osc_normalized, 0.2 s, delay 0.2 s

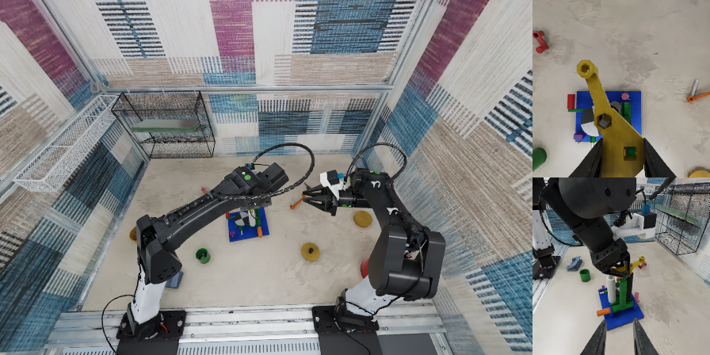R 307 -193 252, 17 97 -15, 98 -17 -1, 23. L 343 -21 186, 49 8 -87, 16 -99 0, 34. Camera -45 -60 794, 62 -1 -78, -3 -100 -1

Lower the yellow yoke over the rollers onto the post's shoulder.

[0.000, 0.000, 0.000, 0.000, 0.000, 0.000, 0.48, -0.005, 0.005, -0.041, 0.007, 0.004, 0.012, 1.00]
